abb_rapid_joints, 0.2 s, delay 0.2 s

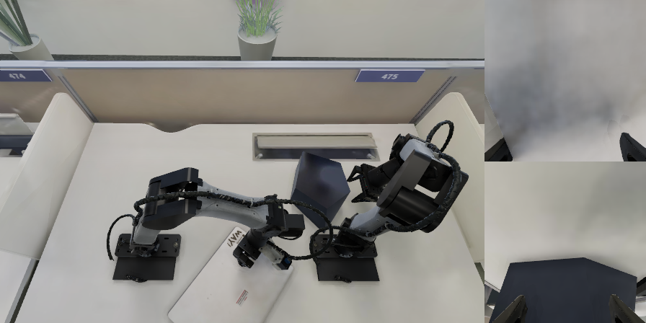R joints -35 84 48 -68 -20 54, 171 -360 68, 0 41 -91, -100 2 0, 73. L joints -88 117 80 -64 11 39, -19 -14 26, -20 19 -96, -78 56 27, 93. Camera -179 8 831, 52 0 -86, 0 -100 0
T_ROB_R: MoveAbsJ [-35.1,83.9,48.1,-68.4,-19.7,53.7], vmax, fine, tool0;
T_ROB_R: g_MoveTo 73.4;
T_ROB_L: MoveAbsJ [-87.6,116.9,79.7,-64.5,11.0,39.4], vmax, fine, tool0;
T_ROB_L: g_MoveTo 92.7;

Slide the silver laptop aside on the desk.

T_ROB_R: g_MoveTo 72.7;
T_ROB_L: MoveAbsJ [-90.9,114.0,75.8,-64.0,14.2,36.6], vmax, fine, tool0;
T_ROB_L: g_MoveTo 93.2;
